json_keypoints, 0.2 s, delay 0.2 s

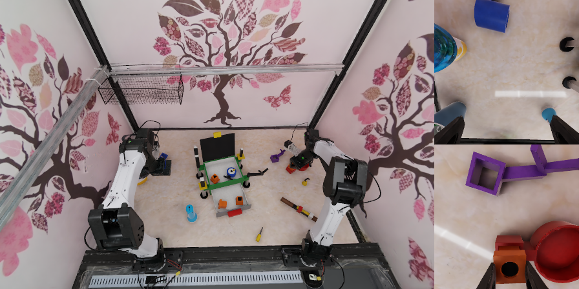R 413 -359 61, 22 13 -97, 51 -86 1, 33. L 301 315 195, 20 1 -98, 1 -100 -1, 94. Camera -125 60 888, 64 -1 -77, -3 -100 -1
{"right": {"points": [386.6, -374.0, 177.0, 399.7, -335.9, 60.8, 427.1, -381.7, 61.2]}, "left": {"points": [277.4, 314.2, 312.8, 301.7, 258.5, 194.8, 301.0, 372.4, 195.8]}}

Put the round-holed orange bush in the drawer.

{"right": {"points": [381.7, -373.9, 206.5, 403.5, -350.1, 90.5, 413.8, -367.3, 90.7]}, "left": {"points": [277.3, 314.1, 313.0, 301.8, 258.3, 195.0, 301.2, 372.2, 196.0]}}
